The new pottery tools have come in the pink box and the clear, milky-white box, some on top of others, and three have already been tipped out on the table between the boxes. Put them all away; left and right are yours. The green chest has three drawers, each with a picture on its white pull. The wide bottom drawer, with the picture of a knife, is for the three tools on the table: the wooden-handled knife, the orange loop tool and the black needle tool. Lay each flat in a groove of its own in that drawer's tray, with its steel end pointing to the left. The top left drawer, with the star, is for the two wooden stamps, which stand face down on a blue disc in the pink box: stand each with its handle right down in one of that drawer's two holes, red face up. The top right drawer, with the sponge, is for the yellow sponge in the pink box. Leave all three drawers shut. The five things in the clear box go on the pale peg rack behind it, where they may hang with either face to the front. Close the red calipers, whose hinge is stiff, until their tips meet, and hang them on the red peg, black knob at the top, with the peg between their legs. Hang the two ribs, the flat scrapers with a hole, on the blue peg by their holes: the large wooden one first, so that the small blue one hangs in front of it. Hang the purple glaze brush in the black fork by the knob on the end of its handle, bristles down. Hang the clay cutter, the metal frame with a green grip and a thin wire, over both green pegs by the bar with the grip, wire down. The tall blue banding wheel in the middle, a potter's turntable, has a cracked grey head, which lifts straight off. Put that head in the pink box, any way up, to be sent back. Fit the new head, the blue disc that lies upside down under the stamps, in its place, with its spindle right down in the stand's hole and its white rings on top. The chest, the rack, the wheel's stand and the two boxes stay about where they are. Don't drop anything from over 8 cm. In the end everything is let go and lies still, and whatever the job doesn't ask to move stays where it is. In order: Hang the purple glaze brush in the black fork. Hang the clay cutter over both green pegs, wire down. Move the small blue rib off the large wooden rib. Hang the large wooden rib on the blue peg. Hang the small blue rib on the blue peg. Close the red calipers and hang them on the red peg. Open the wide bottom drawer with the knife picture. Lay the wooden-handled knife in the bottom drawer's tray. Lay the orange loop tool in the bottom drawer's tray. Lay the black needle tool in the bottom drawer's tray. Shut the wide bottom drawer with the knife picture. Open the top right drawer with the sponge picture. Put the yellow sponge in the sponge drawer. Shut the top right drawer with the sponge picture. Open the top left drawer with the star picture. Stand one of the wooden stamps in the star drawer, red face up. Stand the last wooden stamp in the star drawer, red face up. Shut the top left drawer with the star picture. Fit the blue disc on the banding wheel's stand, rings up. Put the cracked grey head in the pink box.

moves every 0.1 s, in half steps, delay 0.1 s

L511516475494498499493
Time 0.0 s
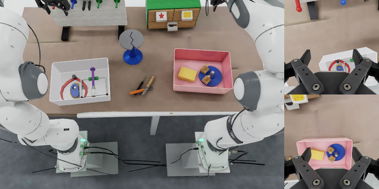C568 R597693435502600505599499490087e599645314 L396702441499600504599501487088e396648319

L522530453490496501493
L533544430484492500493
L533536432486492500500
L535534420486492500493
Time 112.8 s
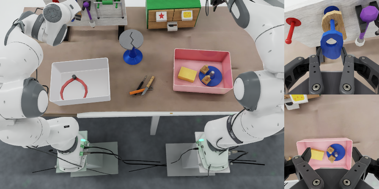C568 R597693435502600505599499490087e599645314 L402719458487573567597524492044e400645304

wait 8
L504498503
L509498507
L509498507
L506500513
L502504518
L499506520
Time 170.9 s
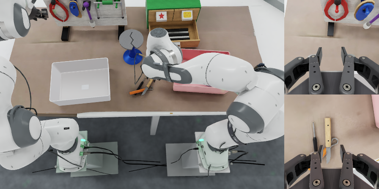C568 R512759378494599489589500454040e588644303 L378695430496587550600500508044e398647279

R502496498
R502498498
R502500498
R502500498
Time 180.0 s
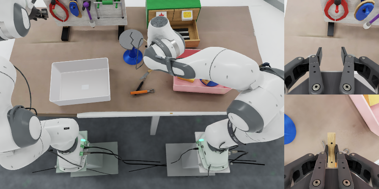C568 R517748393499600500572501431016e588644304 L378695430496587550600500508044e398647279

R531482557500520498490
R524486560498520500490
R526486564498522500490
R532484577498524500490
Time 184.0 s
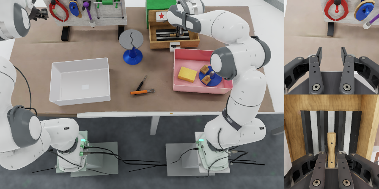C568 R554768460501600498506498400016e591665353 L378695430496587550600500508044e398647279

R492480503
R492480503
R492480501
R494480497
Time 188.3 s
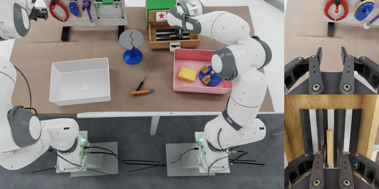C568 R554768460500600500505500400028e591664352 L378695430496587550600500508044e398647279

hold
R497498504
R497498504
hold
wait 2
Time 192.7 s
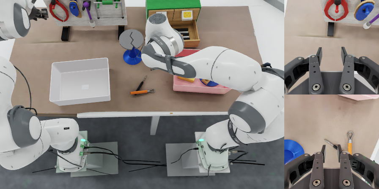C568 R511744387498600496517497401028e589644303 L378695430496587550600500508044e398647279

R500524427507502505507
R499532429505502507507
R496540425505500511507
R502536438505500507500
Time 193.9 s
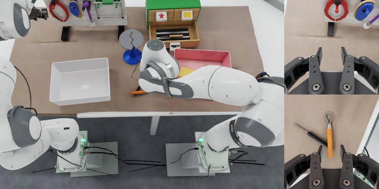C568 R500756365487599494516496401040e590644295 L378695430496587550600500508044e398647279

R521510479508496503500
R521510479508496503500
R523506481510496503500
R524504487510496501500
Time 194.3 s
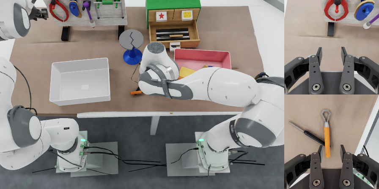C568 R499758363485599493517496401040e590644295 L378695430496587550600500508044e398647279

R528500490510496501500
R527498492508496499500
R527498493508496499500
R527498493508498499500
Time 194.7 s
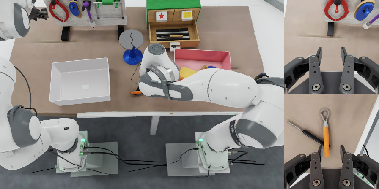C568 R499759362484599494517496402040e591644294 L378695430496587550600500508044e398647279

R525498495508498499500
R521496497506498499500
R514494500
R506494503
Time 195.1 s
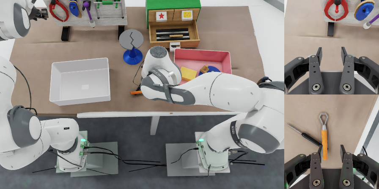C568 R502759361485599496518499402040e592644291 L378695430496587550600500508044e398647279

R499498506
R497500506
R496502503
R494502501
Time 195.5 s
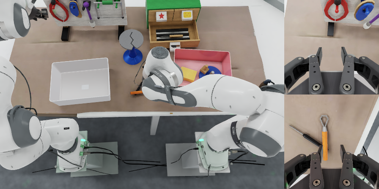C568 R503758361485599498518501402040e593644288 L378695430496587550600500508044e398647279

R494502499
R492502499
R494502499
R494502501
R494502501
R494502501
R496504499
R496504499
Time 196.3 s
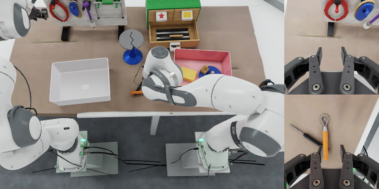C568 R503758361485599498518501402040e593644289 L378695430496587550600500508044e398647279

hold
hold
hold
hold
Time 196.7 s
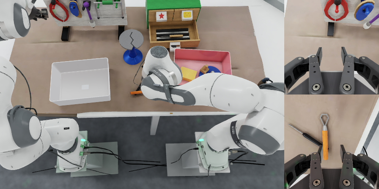C568 R502758361485599497519500402040e592644290 L378695430496587550600500508044e398647279

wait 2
R502522514
R503546527
R501546526
R498556528
R497558524
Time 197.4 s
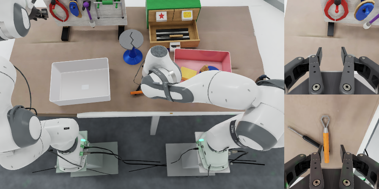C568 R503762363485599495518498402040e591644293 L378695430496587550600500508044e398647279

R497544520
R500544516506498501500
R500540512508498499500
R503534510508498499500
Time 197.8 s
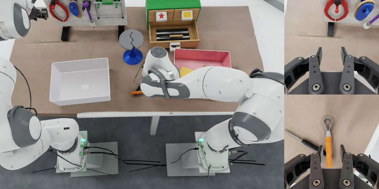C568 R502768365484598493517496402040e588644299 L378695430496587550600500508044e398647279

R505534507508498499500
R505532507508498499500
R505532507508498499500
R505528507508496497500
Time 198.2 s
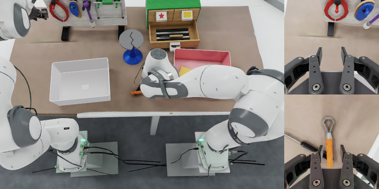C568 R502772365483598494517496401040e587644302 L378695430496587550600500508044e398647279

R505526507508496497500
R505526507508498499500
R505524507508498499500
R507524507508498499500
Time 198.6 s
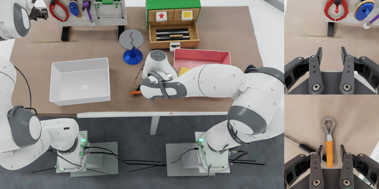C568 R502774365484598494517497402040e586645304 L378695430496587550600500508044e398647279

R505518505508498499500
R505514505508498499500
R505512505508498499500
R505510505508498497500
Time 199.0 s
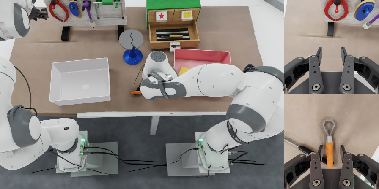C568 R502776365483598494517497401040e585645305 L378695430496587550600500508044e398647279

R507510505508498497460
R506510503506498499460
R504506503504500499460
R502504502502502498476
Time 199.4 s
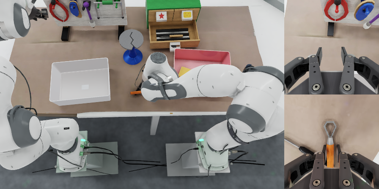C568 R502777366484599497519500402015e585645305 L378695430496587550600500508044e398647279

R502502500500502498486
R502502500498502500486
R502502500498502500486
hold
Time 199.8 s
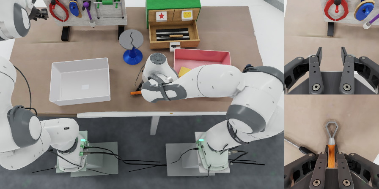C568 R502777366484599497518500402015e585645305 L378695430496587550600500508044e398647279

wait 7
R500472498
R500442500500498500490
R502420500503484496490
R500398500505468495490
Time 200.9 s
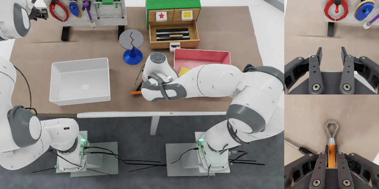C568 R502776366485599496518499402015e586645304 L378695430496587550600500508044e398647279

R502386500509454491490
R506384501511446489490
R508388501513442490490
R508394501513440490490
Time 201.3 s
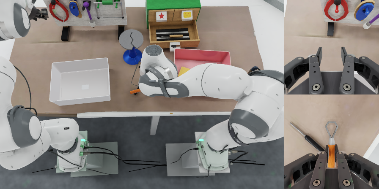C568 R502765366491599494536498407015e587644300 L378695430496587550600500508044e398647279

R511402506513440490490
R513408510511438491490
R516416516509438493490
R519422523509438495490
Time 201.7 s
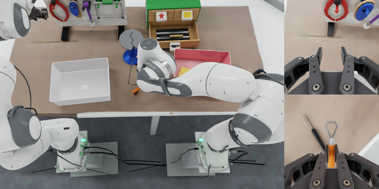C568 R503755368497600496560499420015e589644298 L378695430496587550600500508044e398647279

R524436533508438497490
R529444542506438497490
R532456551506436499490
R533464557504436499490
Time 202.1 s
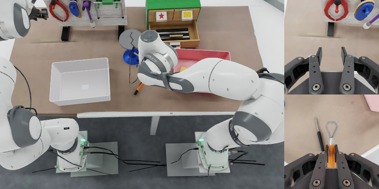C568 R508749376500600498582499443015e590644299 L378695430496587550600500508044e398647279

R532470563504436501490
R530476566502438500490
R527478570500438500490
R525480572500438500490
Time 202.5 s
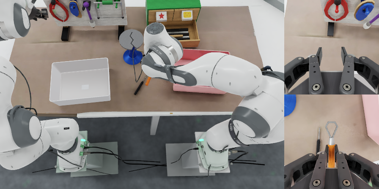C568 R513748384500600500594500466015e590644301 L378695430496587550600500508044e398647279

R525480574500436500490
R525480574500436500490
R525478572500436500490
R525478572500438500490
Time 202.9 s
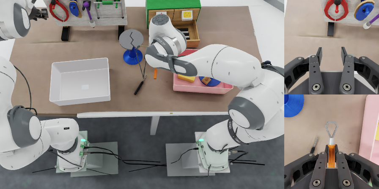C568 R520748397500600499600500498015e589644307 L378695430496587550600500508044e398647279

R525476572500438500490
R525476572500438500490
R525476574500436500490
R525478574502436500490
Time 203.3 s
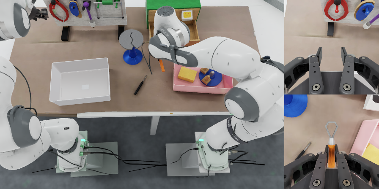C568 R525748406500600499597500523015e589645312 L378695430496587550600500508044e398647279

R525478574500436500490
R525478574500438500490
R523476574500438500490
R522476576500438500490
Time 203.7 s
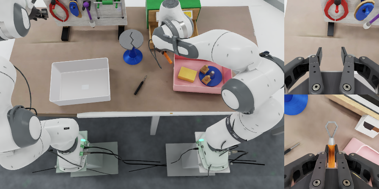C568 R530749417500600499587501550015e588647319 L378695430496587550600500508044e398647279

R522476576500436500490
R522476576498436500490
R524476576498436502490
R524476576498438502490
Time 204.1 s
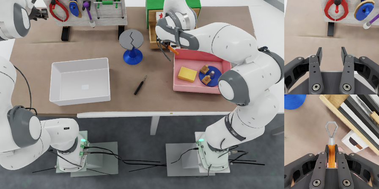C568 R536749428499600498569502573015e588649326 L378695430496587550600500508044e398647279

R524476578496438501490
R522476578496438501490
R520476577496438501490
R518478577496438501490
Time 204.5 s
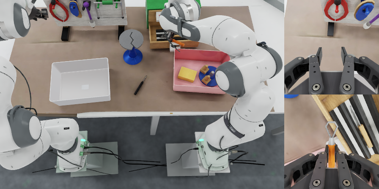C568 R542749438499600496546504589015e588653334 L378695430496587550600500508044e398647279

R517486571496440501490
R514494564498442502490
R507512551498446502490
R503526539498450502490
